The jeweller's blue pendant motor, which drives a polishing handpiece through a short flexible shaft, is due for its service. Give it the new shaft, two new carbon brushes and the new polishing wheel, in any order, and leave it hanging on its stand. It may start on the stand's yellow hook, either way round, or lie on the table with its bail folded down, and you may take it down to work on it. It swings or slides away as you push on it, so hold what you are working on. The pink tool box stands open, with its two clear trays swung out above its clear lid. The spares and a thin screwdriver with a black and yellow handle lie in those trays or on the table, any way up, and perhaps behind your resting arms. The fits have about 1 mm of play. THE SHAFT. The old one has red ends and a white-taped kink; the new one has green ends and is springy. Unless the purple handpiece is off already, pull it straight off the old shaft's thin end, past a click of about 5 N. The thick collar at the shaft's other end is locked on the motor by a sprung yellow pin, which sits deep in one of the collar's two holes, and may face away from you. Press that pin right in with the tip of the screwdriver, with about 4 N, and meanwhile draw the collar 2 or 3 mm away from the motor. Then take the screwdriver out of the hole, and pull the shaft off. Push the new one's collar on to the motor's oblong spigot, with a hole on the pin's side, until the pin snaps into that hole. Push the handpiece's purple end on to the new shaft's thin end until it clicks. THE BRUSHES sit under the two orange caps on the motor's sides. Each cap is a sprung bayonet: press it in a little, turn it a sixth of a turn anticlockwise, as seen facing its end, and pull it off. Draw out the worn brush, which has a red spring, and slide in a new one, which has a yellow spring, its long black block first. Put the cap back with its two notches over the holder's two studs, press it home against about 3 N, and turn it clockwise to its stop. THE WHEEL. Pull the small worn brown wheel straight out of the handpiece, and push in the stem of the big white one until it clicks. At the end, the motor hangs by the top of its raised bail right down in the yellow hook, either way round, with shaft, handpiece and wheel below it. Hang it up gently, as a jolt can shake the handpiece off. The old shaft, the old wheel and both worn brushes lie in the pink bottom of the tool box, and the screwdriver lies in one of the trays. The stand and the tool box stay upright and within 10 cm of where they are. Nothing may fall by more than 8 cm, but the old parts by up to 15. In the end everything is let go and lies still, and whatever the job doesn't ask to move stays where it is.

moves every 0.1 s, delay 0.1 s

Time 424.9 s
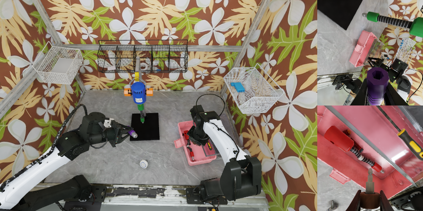C550 R553689340500600506576504435026 L471652338573552545530417547025

R505506491494503500490
R503505490494501500490
R503505488493501500490
R503505487493501499490
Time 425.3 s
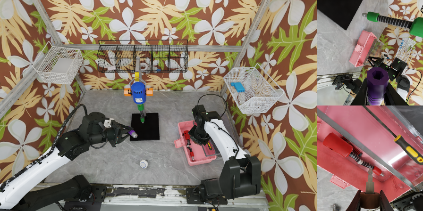C550 R555690341500600507574504433026 L471652338573552545530417547025

R503505487493501499490
R503505487493501499490
R504505487493501499490
R504505486492501499490
R504505486492501499490
R504505486492501499490
R504505486492501499490
R504505486492501499490
R503505487493501499490
R503505489494501500490
R502503492496501500490
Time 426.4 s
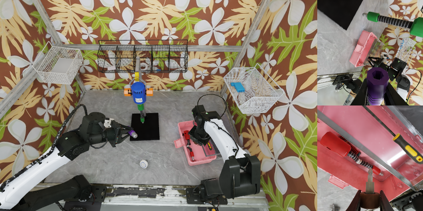C550 R555690340500600505574503433026 L471652338573552545530417547025

R501503493496501500490
R500503494497500500490
R500503494497500500490
R500503495
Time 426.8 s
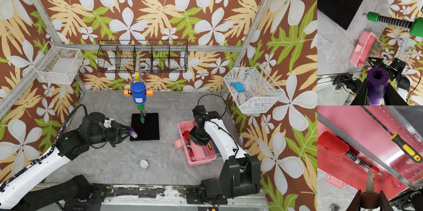C550 R555690339501600504574502433026 L471652338573552545530417547025

R500503495
R500503495
R500503495
R500503494
R500503495
R500503495
R500503496
R500503496
R500503496
R500503496
R500503496
R500502497
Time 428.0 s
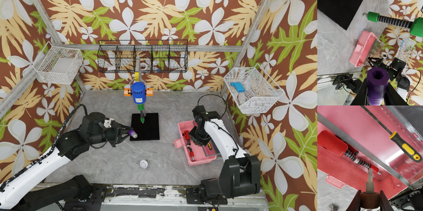C550 R555690339501600503574501433026 L471652338573552545530417547025

R500501498
hold
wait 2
R498514504501501501490
R497528509503501501490
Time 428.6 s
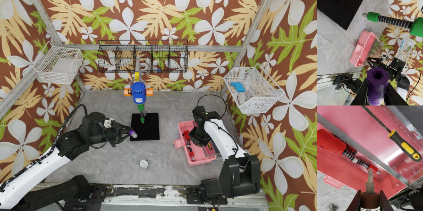C550 R556691338501600501574500433026 L471652338573552545530417547025

R496539509503501501490
R496541511505501501490
R496532511505501501490
R496523509504500501490
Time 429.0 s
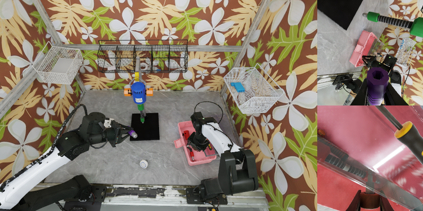C550 R556703336501600498573497432026 L471652338573552545530417547025

R496511510504500501490
R498505509504499501490
R499501508504499500514
R500500507504499500513
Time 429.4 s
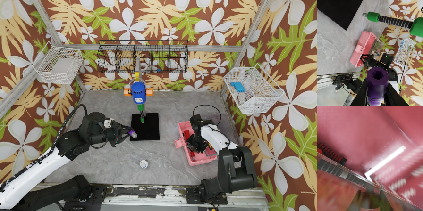C550 R555707336500600498573498432027 L471652338573552545530417547025

R501499505503499500510
R501498503
R502483498500499499500
R503467494499498499500
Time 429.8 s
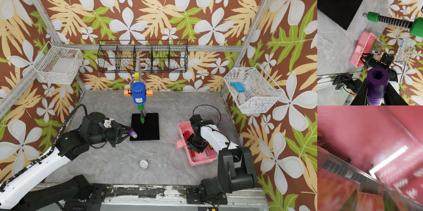C550 R555707337500600499573499432038 L471652338573552545530417547025

R504453495
R503446499502498499500
R503455501503498499500
R503467501502498499500
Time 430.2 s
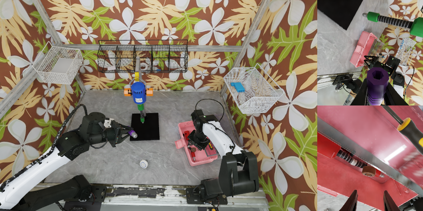C550 R555697337500600499573500432038 L471652338573552545530417547025

R503483501501499499500
R502493503
R502497504
R502497505
